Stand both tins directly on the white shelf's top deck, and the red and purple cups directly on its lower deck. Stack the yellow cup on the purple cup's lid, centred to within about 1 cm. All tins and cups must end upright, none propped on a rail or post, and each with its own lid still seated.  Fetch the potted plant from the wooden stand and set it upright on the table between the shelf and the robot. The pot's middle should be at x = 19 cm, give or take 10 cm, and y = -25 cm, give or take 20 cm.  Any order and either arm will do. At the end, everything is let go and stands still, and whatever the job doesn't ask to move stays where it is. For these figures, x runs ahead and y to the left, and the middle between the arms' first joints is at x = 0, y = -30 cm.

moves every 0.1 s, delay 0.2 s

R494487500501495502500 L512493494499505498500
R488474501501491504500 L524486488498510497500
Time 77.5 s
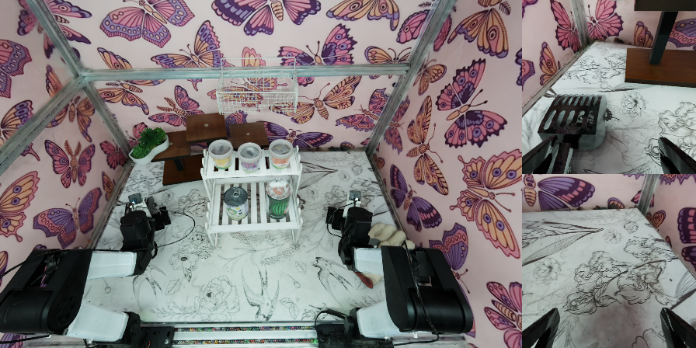C550 R575681363521542588598490482093 L396678359467537587594503535093

R485467502502489505500 L529484485498512496500
R482456503502486506500 L538475482497516497500
R478456500500483507500 L544474478494518498500
R474456496497479505500 L551468474492521499500
R471456494496476503500 L553463473492523500500
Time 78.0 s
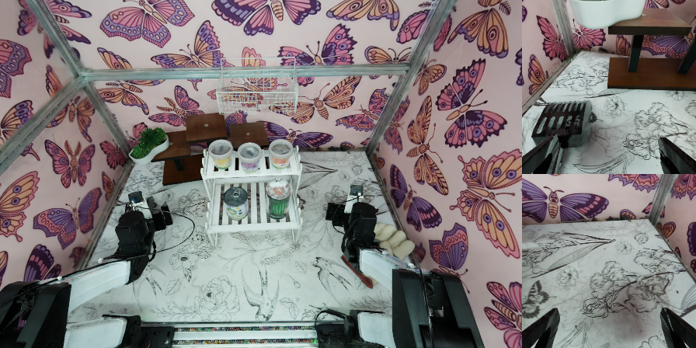C550 R571671363510540591600495492093 L405668355479535591597500522093

R470458493495474501500 L552466473490523501500
R469461491494473500500 L551473469488523502500
R469462491493473500500 L553479468487523503500
R468461490494473500500 L553480467488522504500
R470465490494474500500 L549487472488518504500
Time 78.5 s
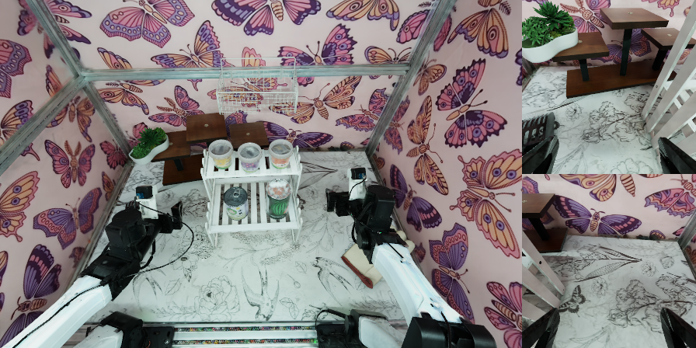C550 R562651363484541590598498518093 L427649346508536593600498492093

R472471491494476500500 L544493476489514504500
R477481492493480500500 L532499483490509504500
R478483492493481500500 L530500486492507504500
R477480491494481500500 L530496488495507503500
R476473491496481501500 L535490489497509502500
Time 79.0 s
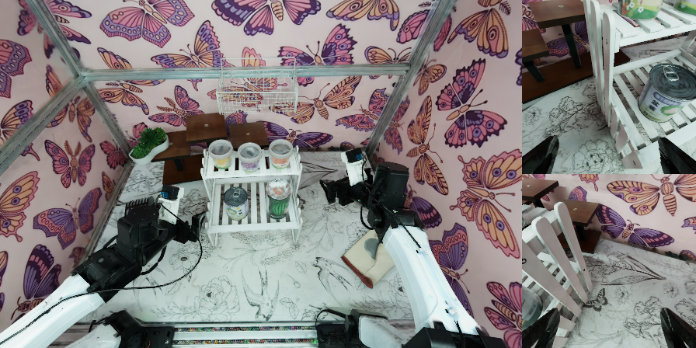C550 R552637363461544581590499544093 L448644337531546583594499466093

R481480492498485501500 L523490494498505501500
R480480492498485501500 L524491499499505500500
R478478492497483501500 L529492501500507500500
R476472494498482501500 L536492501501509499500
R471465494499480501500 L528491504502507498500
